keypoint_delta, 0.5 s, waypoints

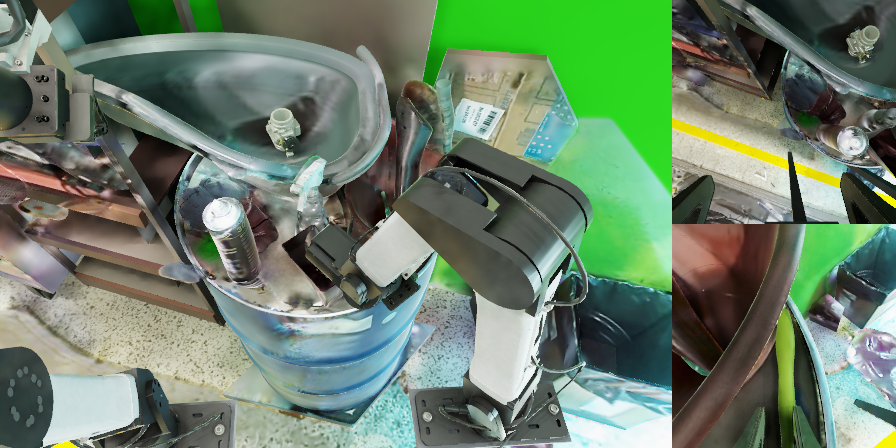R 113 692 366, 43 70 57, 61 24 -76, 21. L -315 343 359, -4 86 50, 100 1 6, 92. Camera 715, -1 83 55, 100 1 0

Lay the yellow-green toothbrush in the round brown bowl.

R502508502501500500507500492 L500500500500500500500500500
